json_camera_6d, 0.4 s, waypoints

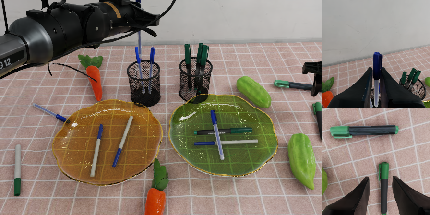R 399 -39 661, 5 57 82, 97 16 -17, 34. L -52 -204 584, 32 -37 87, 95 19 -27, 10. Camera 517, -3 -71 -70
{"right": {"position": [0.399, -0.039, 0.661], "rotation": [0.231, -0.802, 0.550, 0.972, 0.163, -0.171], "gripper": 0.034}, "left": {"position": [-0.052, -0.204, 0.584], "rotation": [0.065, -0.909, -0.413, 0.946, 0.188, -0.265], "gripper": 0.010}}

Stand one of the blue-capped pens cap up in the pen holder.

{"right": {"position": [0.404, -0.039, 0.661], "rotation": [0.244, -0.800, 0.549, 0.968, 0.167, -0.187], "gripper": 0.035}, "left": {"position": [-0.051, -0.211, 0.576], "rotation": [0.052, -0.898, -0.436, 0.945, 0.186, -0.269], "gripper": 0.000}}
